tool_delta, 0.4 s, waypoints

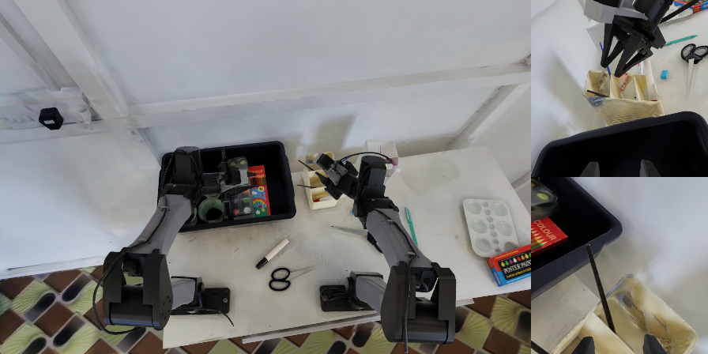R 161 743 437, -52 46 72, 63 -36 69, 34. L -48 694 375, 94 26 22, 12 37 -92, 29. Camera 900, -1 87 49, 100 2 0

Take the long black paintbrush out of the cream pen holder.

R510490513503513486499 L507497497498507503501
